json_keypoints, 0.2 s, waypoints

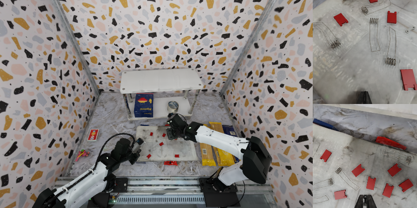R 270 -47 131, 47 25 -85, 33 -94 -10, 5. L 179 147 59, 47 -55 -69, -76 -66 1, 0. Camera -127 57 864, 65 -2 -76, -1 -100 1
{"right": {"points": [214.1, -77.4, 232.6, 266.0, -34.9, 132.2, 274.3, -58.9, 129.6]}, "left": {"points": [122.6, 213.3, 141.8, 171.4, 140.9, 58.8, 186.5, 154.0, 58.7]}}

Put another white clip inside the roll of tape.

{"right": {"points": [266.8, -85.4, 248.0, 358.0, -43.4, 181.5, 363.6, -63.3, 179.9]}, "left": {"points": [121.3, 212.9, 140.7, 170.4, 141.7, 56.9, 185.4, 154.9, 56.9]}}
